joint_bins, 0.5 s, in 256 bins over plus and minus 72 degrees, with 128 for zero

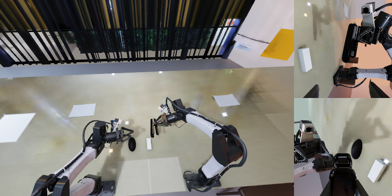R joints 18 96 67 -31 -58 22, 308 -59 181, -1 89 -45, 21 -44 -87, 29. L joints -12 68 28 8 62 -56, 243 108 182, 22 -94 -25, -4 -27 96, 68. Camera -79 22 861, 67 -4 -74, -6 -100 0

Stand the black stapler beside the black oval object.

137 125 99 217 128 193 51 126 138 105 217 124 78 189
